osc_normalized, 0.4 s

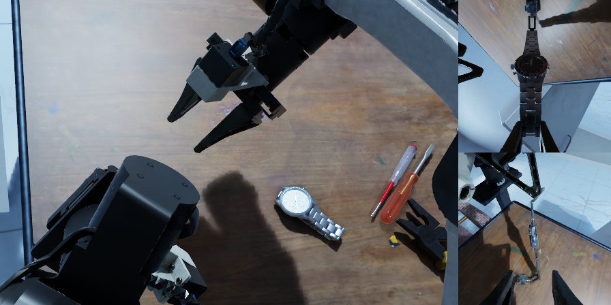R 308 39 142, -45 66 -60, 82 57 2, 41. L 238 137 150, 76 -11 -64, -46 62 -64, 20. Camera 5 201 698, 42 -31 -85, -14 -95 28

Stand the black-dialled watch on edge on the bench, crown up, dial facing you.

[0.001, 0.001, 0.001, -0.004, 0.007, 0.007, 0.14, 0.004, -0.004, 0.000, -0.008, -0.011, -0.001, 0.82]
